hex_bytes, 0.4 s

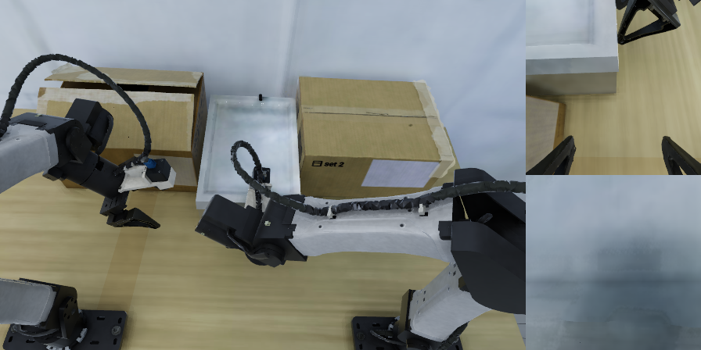R 12 635 310, -8 81 58, 99 11 -2, 79. L -168 598 327, 66 75 -3, -4 0 -100, 81. Camera 720, 5 83 56, 100 -6 0

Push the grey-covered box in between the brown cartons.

9887F995780C80F80624980080080080080080023B
